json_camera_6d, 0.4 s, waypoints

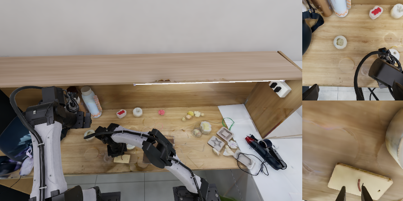R -185 317 843, 0 69 72, 96 -21 21, 18. L -323 97 651, -4 23 97, 100 -5 6, 92. Camera 864, 0 -69 -72
{"right": {"position": [-0.185, 0.317, 0.843], "rotation": [-0.294, -0.691, 0.660, 0.956, -0.210, 0.206], "gripper": 0.018}, "left": {"position": [-0.323, 0.097, 0.651], "rotation": [-0.065, -0.971, 0.229, 0.997, -0.053, 0.056], "gripper": 0.092}}

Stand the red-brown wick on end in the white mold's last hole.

{"right": {"position": [-0.179, 0.326, 0.854], "rotation": [-0.283, -0.686, 0.670, 0.959, -0.211, 0.188], "gripper": 0.019}, "left": {"position": [-0.323, 0.097, 0.651], "rotation": [-0.064, -0.972, 0.228, 0.997, -0.053, 0.056], "gripper": 0.092}}
